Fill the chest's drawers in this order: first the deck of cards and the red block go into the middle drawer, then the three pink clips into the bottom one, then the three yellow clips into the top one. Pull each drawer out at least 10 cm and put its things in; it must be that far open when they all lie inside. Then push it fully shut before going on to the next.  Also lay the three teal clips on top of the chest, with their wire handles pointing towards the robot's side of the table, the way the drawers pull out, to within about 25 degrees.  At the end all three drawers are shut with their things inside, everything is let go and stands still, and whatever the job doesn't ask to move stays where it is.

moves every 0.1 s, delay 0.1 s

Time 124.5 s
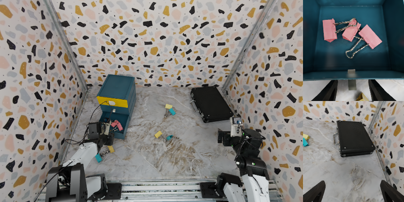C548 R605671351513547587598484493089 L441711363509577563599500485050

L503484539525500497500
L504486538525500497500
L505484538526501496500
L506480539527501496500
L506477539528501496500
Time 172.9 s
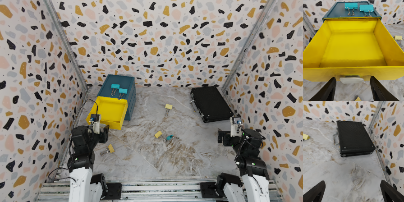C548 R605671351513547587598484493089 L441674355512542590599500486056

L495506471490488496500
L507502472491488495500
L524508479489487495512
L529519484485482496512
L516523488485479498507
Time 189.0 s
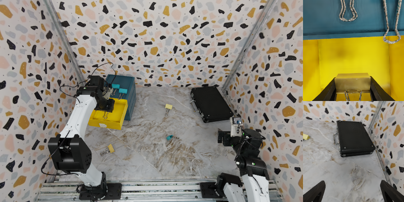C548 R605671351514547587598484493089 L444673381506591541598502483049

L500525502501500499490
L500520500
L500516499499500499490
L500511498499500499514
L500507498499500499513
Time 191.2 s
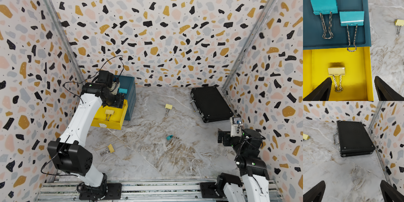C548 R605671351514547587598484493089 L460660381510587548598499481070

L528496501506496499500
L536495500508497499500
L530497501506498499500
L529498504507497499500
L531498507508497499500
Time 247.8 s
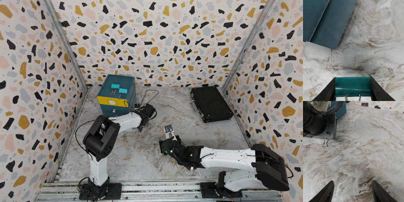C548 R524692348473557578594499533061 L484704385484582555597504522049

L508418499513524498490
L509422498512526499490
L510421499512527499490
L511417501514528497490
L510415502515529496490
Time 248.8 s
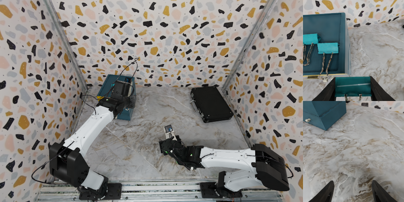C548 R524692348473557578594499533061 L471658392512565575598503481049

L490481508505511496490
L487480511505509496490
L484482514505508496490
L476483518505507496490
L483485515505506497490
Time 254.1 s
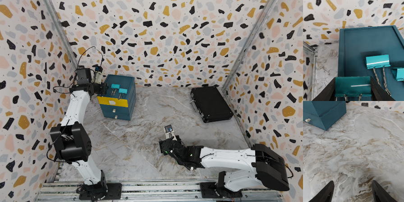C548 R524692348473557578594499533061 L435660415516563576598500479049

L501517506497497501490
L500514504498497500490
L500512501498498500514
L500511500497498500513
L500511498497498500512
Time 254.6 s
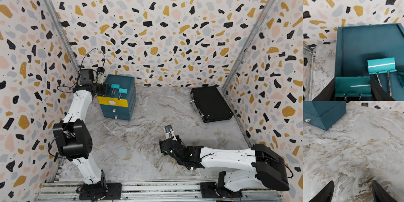C548 R524692348473557578594499533061 L435662417516563576598501479061

L500511498497498500500
L500510498497498500500
L500510497497498500500
L500511497496498500500
L500511497496498500500
L501508490495499500500
L501505484493500500500
L499493472494500500500
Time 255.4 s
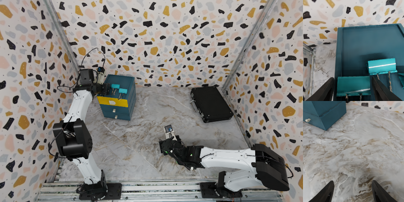C548 R524692348473557578594499533061 L435663417516563576598500479061

L498480461497500500500
L500475451
L501478445
L502490447
L502502455496500500500
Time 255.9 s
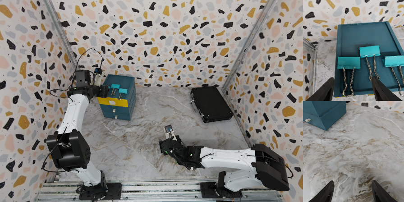C548 R524692348473557578594499533061 L436654403516562577598501479061

L502507463495500500500
L502507468495500500500
L501505473496500500500
L500503475496499500500
L500504477497499500500
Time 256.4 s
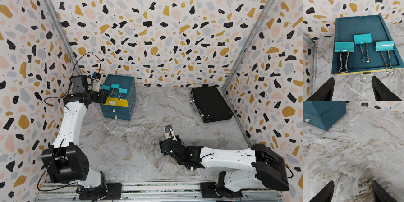C548 R524692348473557578594499533061 L436654394516563576598501479061

L501504478497499500500
L500505479497499500500
L500504482497499500500
L499504482497499500500
L500505481497499500500
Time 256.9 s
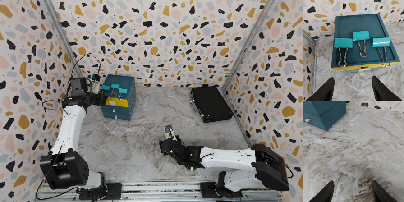C548 R524692348473557578594499533061 L437654391516563576598501479061

L499505482497499500500
L500505485497500500500
L499505488497500500500
L500506489496500499500
L500506489496500499500
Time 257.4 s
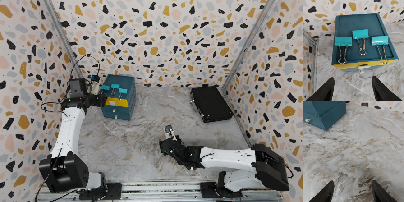C548 R524692348473557578594499533061 L437653389516563576598501479061

L500506489496500500500
L500505490497499500500
L500505490
L500505490
L500505490
L500505490
L500505490
L500505490
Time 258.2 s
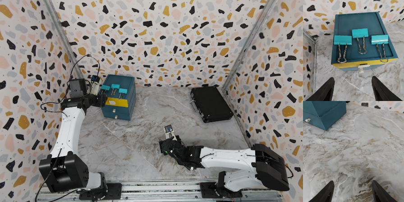C548 R524692348473557578594499533061 L437654388516563576598501479061

L500504491
L499502494
L498502497
L498503498
L498502499
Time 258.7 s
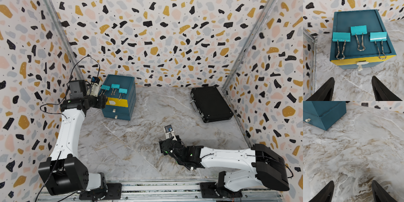C548 R524692348473557578594499533061 L437654387516564575598500479061

L498502499
L498502499
L498502499
L498502499
L498502499
L498502499
L498502499
L498502499
L498502499
L498502499
L498501499
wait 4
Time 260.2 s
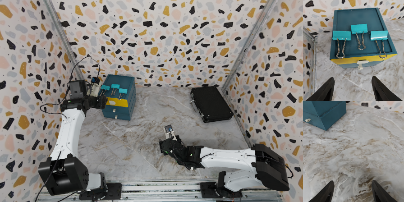C548 R524692348473557578594499533061 L437655386516565574598500479061

hold
hold
hold
hold
hold
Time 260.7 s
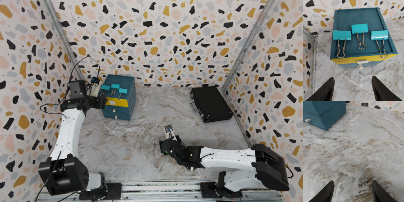C548 R524692348473557578594499533061 L437655386515565574598500479061

done
